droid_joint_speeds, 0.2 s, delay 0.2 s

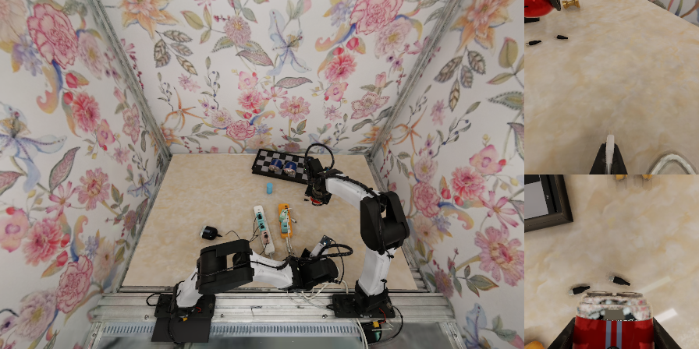R joints 20 110 81 -42 17 44, 414 -207 82, 36 -17 -92, -47 -88 -2, 57. L joints -82 121 69 9 -38 -30, 172 -182 64, 70 -49 -52, -57 -82 1, 5. Camera -137 34 890, 64 1 -77, 0 -100 -1

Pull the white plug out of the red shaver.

[-0.02, 0.68, 1.15, -0.03, 0.04, -0.46, 0.51, 0.00, -0.02, -0.01, 0.00, 0.01, 0.02, 1.00]
